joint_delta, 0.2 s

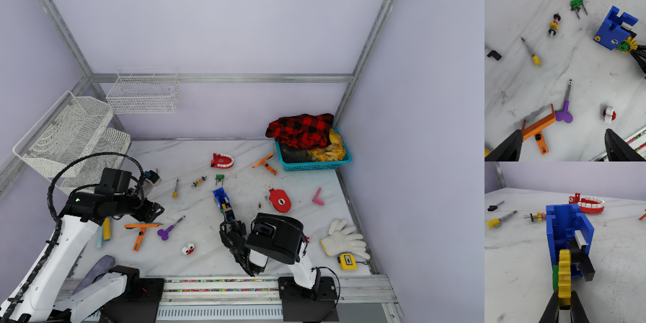R joints 66 116 24 71 43 14, 255 -15 48, 90 33 -28, 34 -94 1, 11. L joints -10 57 62 -67 10 18, 225 232 221, 42 -25 -87, -50 -86 0, 78. Camera -105 -70 883, 62 -1 -79, -1 -100 1

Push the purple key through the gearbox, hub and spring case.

R486499521499482485489 L500500500500500500501
